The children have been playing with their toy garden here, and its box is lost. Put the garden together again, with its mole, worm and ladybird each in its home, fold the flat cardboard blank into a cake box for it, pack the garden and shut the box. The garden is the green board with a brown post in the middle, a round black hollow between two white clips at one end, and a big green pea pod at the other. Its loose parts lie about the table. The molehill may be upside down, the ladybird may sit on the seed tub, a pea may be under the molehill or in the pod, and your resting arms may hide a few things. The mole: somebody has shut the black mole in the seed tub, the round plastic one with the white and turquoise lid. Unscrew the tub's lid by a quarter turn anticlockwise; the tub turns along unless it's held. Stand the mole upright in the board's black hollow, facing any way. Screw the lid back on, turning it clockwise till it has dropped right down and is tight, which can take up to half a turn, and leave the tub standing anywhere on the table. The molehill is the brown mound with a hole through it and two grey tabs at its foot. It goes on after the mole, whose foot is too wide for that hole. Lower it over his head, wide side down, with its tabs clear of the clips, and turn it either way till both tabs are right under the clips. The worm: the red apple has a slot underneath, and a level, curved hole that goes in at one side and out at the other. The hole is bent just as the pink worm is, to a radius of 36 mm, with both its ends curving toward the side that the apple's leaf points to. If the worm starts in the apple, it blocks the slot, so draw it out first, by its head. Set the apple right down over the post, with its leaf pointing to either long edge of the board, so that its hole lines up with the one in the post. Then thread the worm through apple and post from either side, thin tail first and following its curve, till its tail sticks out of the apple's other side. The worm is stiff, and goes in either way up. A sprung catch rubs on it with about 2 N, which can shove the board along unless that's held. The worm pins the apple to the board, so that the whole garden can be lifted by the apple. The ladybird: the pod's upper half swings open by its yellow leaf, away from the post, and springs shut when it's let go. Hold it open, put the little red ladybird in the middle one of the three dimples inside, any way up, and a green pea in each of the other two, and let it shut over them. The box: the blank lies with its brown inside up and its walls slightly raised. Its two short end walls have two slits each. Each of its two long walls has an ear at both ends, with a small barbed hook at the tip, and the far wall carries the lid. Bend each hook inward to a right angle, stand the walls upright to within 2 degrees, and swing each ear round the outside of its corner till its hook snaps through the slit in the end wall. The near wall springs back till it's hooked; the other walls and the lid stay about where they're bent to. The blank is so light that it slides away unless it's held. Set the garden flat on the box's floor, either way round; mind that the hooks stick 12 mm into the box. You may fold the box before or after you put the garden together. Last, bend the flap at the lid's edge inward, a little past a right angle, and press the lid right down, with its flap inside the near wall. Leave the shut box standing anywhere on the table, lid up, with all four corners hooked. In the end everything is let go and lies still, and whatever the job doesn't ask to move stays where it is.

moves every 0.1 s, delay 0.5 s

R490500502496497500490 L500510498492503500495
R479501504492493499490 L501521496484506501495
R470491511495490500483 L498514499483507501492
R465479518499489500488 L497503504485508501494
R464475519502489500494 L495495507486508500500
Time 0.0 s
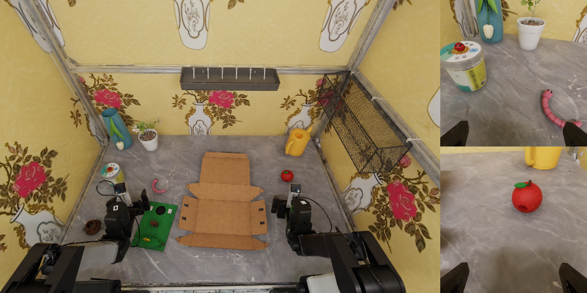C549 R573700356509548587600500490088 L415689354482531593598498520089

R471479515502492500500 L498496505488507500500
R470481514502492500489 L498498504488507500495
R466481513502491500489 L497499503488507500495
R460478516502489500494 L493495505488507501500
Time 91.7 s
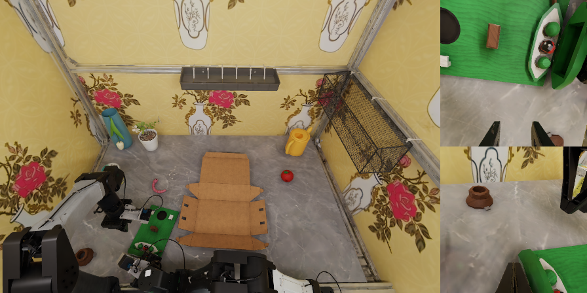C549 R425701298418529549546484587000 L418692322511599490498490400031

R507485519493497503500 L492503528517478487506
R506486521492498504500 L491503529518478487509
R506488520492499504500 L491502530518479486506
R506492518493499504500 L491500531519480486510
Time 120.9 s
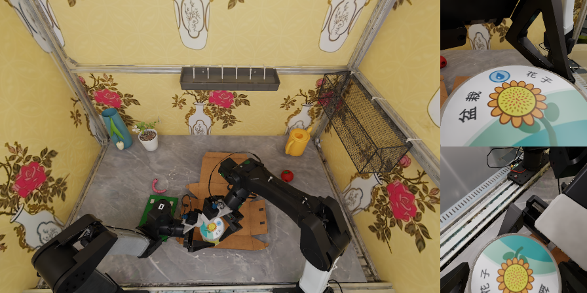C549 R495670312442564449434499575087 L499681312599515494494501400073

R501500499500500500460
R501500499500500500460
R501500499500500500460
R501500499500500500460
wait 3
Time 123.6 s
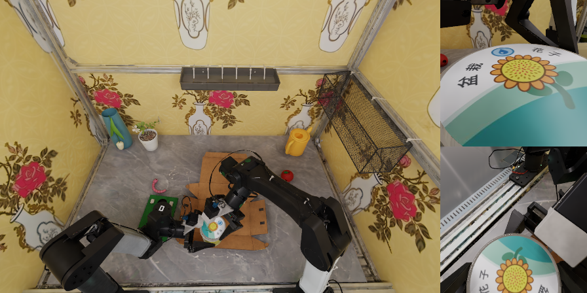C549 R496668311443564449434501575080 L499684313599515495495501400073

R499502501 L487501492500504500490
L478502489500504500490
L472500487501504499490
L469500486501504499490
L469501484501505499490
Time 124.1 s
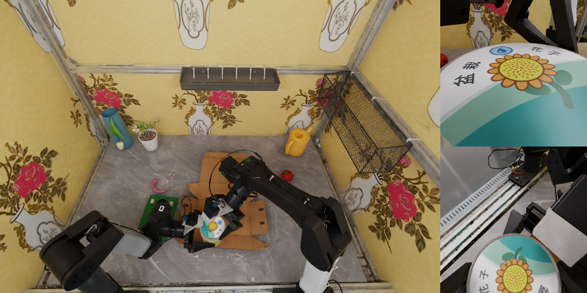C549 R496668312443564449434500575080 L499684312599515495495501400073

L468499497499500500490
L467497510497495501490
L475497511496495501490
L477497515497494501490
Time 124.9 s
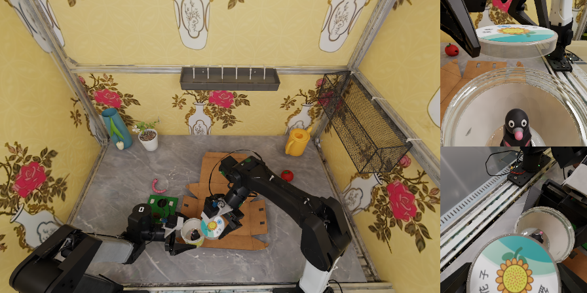C549 R496668312442564450434499575080 L481684314599516504504500400073

L477489525503492499490
L472489531504490499490
L478490524503492499490
L477493522502493499490
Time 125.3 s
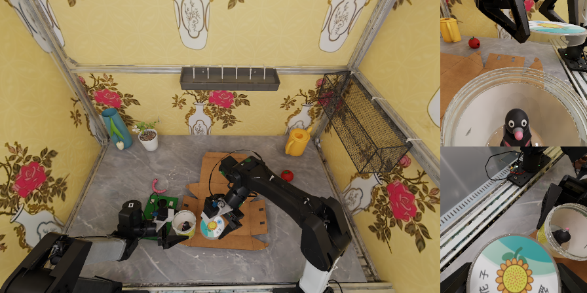C549 R496668312442564450434499575080 L473684321597517517517498402073

L474496524501492499490
L468495530502489499490
L476495523502492499490
L476495522503492499490
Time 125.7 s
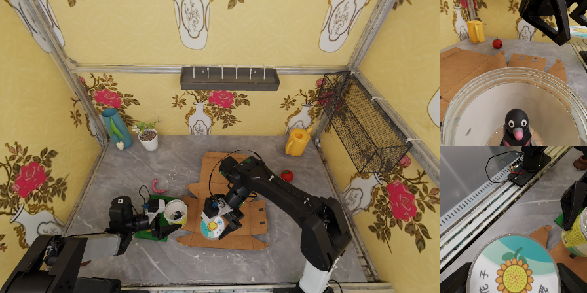C549 R496669312442564449434500575080 L465682330594516530531501405073

L472495525503491500490
L465496530503488500490
L472495525503490500490
L471497523503490500490
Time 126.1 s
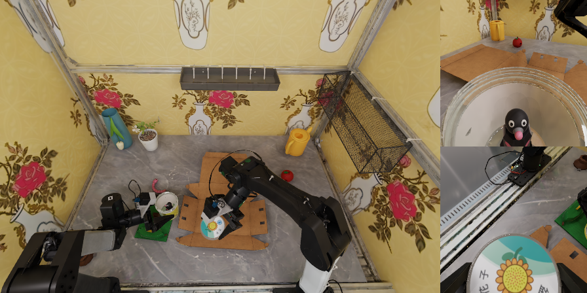C549 R496669312442564449434500575080 L456683338589516542542500409073

L468499524502488500490
L461500529502486500490
L467499525502488500490
L467500524503488500490
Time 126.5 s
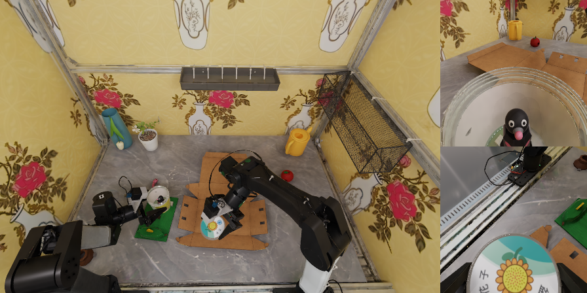C549 R496669312442564449434500575080 L446683345584515553553501415073

L464501523503487500490
L458503526502486501490
L464500523502488501490
L465501522503488501490
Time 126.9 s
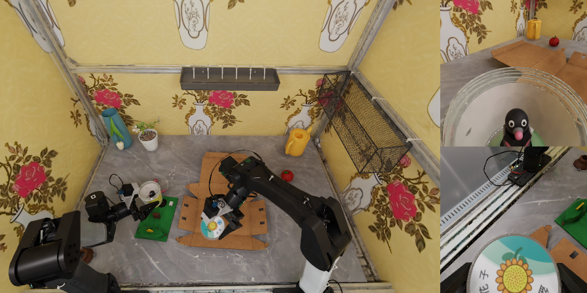C549 R496669312442564449434500575080 L436685351576515563564501423073

L463505520502487501490
L457509521501485500490
L463505519502488501490
L469507517503491501490
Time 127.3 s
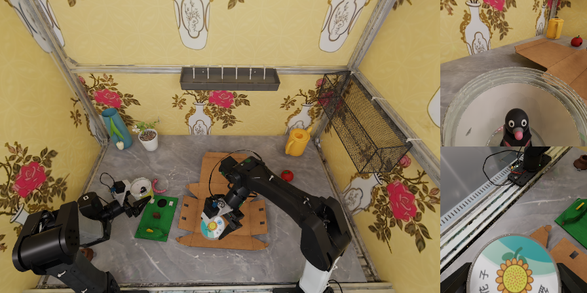C549 R496669312442564449434500575080 L425687357567515573573501432073

L475510513504493501490
L477513511503494501490
L483507508503496502490
L488503507504498502490
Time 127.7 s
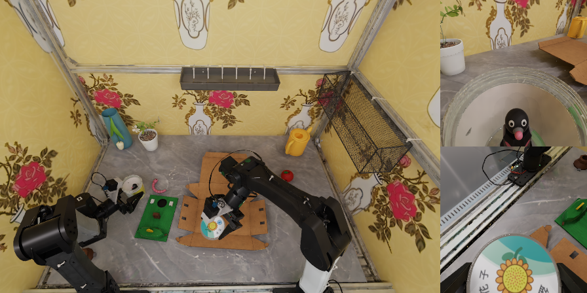C549 R496669312442564449434500575080 L415691362557515581582500443073

L492504506504499502490
L493508504
L494507503
L494504503
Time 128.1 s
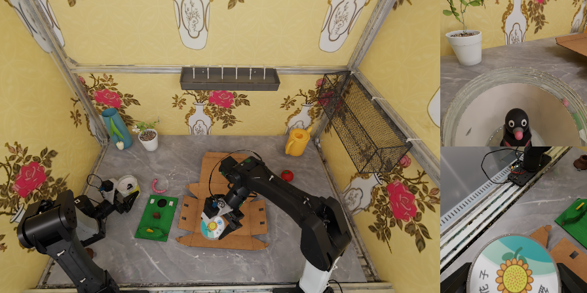C549 R496669312442564449434500575080 L409697364552515584585499447073

L494504504
L495504503501499501490
L495504503
L495503503
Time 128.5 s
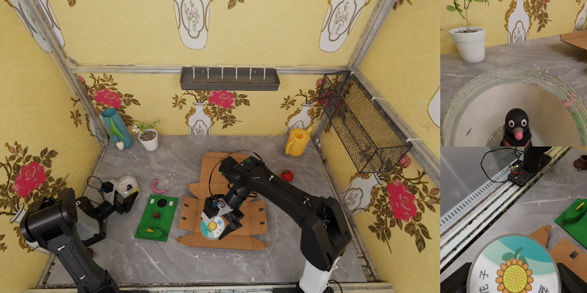C549 R496669312442564449434500575080 L408700365552515584585500448073

L495504502500499500490
L495503502
L495501503
L495500503
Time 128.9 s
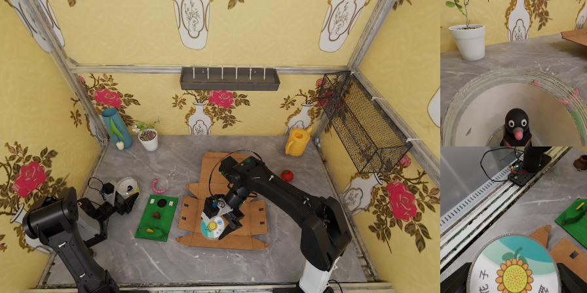C549 R496669312442564449434500575080 L408701365551514585585501448073

L495500503
L496500502
L497501501
hold
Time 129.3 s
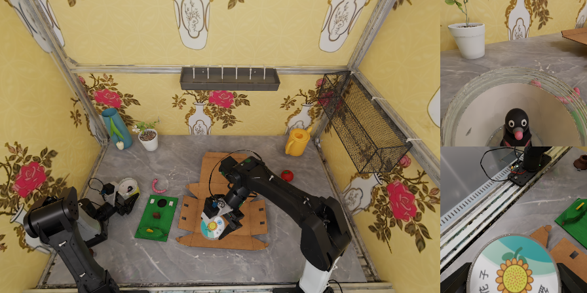C549 R496669312442564449434500575080 L408702365551514585585501448073

hold
hold
hold
L500501500500500500516
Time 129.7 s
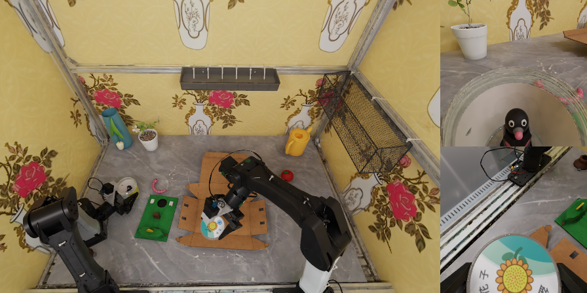C549 R496669312442564449434500575080 L407702365551514585586502449073

L500501500500500500516
L500501500500500500515
L501501499
L501502499
L501502499
